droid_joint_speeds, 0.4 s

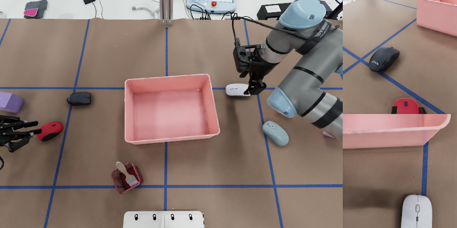R joints 50 -61 85 -81 125 -42, 566 -309 87, -4 5 -100, 100 5 -4, 73. L joints -35 -82 -85 -188 -98 -24, 402 456 74, 42 -56 -72, -80 -60 0, 33. Camera 228 -18 684, 34 -1 -94, -1 -100 1

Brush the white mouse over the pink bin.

[0.03, -0.02, -0.03, 0.05, 0.01, -0.01, 0.16, 0.00, 0.00, 0.00, 0.00, 0.00, 0.00, 0.63]
